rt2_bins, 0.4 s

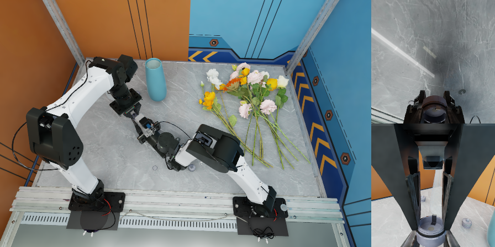R 296 182 125, 69 71 15, 70 -70 11, 25. L 298 188 152, 0 -14 -99, 71 -70 10, 22. Camera -139 -12 837, 51 0 -86, 3 -100 2

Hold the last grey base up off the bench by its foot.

0 128 128 128 127 127 128 255 129 127 128 127 129 128 151
